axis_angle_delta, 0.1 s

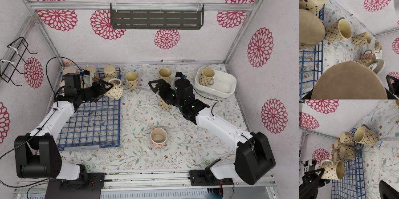R 372 -51 240, 69 61 -38, 1 -53 -85, 91. L 399 192 200, 58 -64 -51, 0 -63 78, 74. Camera -104 0 913, 52 -2 -85, -3 -100 1

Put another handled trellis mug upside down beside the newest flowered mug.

right position: -0.4 -2.2 -3.6; rotation: -0.93 0.35 -0.11 17.9; gripper: 9.1
left position: -0.2 3.1 -0.1; rotation: 0.97 -0.21 -0.11 14.4; gripper: 3.4
